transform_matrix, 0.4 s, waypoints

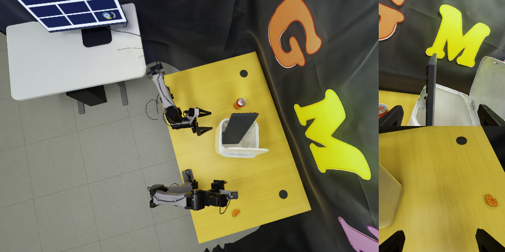R 194 -351 256, 69 -14 -71, -20 -98 0, 83. L 195 29 389, 97 -20 17, -25 -91 34, 85. Camera 59 -96 1330, 3 13 -99, 96 -27 0
right matrix: 0.694 -0.198 0.692 0.194 -0.139 -0.980 -0.142 -0.351 0.707 0.002 -0.708 0.256; gripper: 0.083
left matrix: -0.082 -0.247 0.965 0.195 0.370 -0.907 -0.201 0.029 0.926 0.340 0.166 0.389; gripper: 0.085

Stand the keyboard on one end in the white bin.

right matrix: 0.693 -0.198 0.693 0.194 -0.138 -0.980 -0.142 -0.351 0.707 0.002 -0.707 0.256
left matrix: -0.071 -0.241 0.968 0.195 0.252 -0.943 -0.217 0.023 0.965 0.229 0.127 0.373
